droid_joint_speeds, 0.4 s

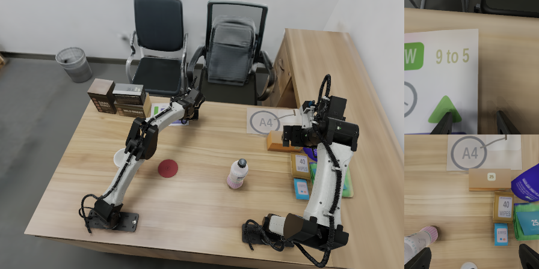R joints -12 76 98 -84 -6 -12, 272 -351 305, 48 0 -88, 2 -100 1, 94. L joints -28 149 129 -44 -17 -30, 553 70 17, 51 6 -86, 10 -99 -1, 47. Camera -152 -39 942, 54 2 -84, 9 -100 3

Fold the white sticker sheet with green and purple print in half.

[0.00, 0.00, 0.00, 0.00, 0.00, 0.00, 0.00, 0.00, 0.00, -0.01, -0.01, -0.01, -0.02, 1.00]
